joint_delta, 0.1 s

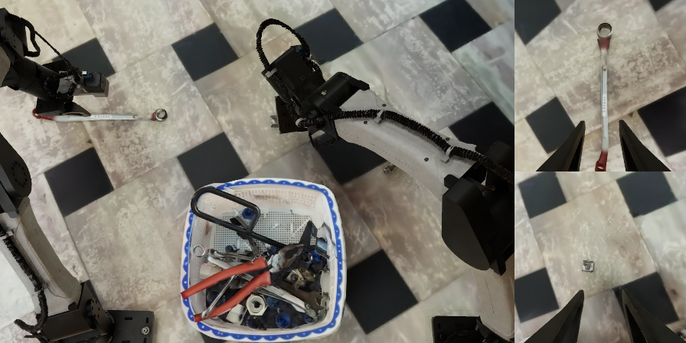R joints 44 125 104 -44 13 32, 402 -19 97, 45 12 -88, 17 -98 -5, 51. L joints 17 129 110 -70 22 108, 439 419 79, 12 -35 -93, -99 1 -13, 44. Camera -10 3 884, 35 7 -94, 2 -100 -6

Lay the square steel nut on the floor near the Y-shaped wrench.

R534563589442555572503 L499502496505494499501
